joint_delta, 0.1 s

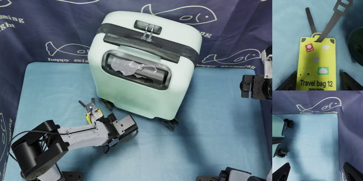R joints -13 76 97 -83 -6 -10, 274 -353 304, 46 1 -89, -1 -100 -2, 95. L joints -56 95 44 -38 -35 -91, 220 163 19, 48 33 -81, 57 -82 1, 78. Camera -79 10 1061, 40 1 -92, 3 -100 0

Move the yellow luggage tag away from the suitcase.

L506500487518498513492
